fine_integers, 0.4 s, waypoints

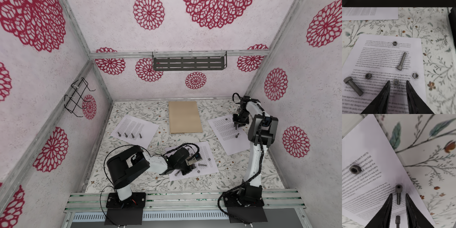R 463 -412 19, 3 -1 -100, -25 -97 0, 27. L 178 -64 27, 19 -71 -68, -97 -26 -1, 33. Camera -125 61 880, 63 0 -77, -1 -100 -1
46272,-41194,1887,31110,-3993,474,2713,17817,-6415,2722,19845,-15307,8729,3285

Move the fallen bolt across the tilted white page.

46039,-41112,1608,31144,-4022,384,2826,18089,-6327,1512,20126,-15307,8344,3260
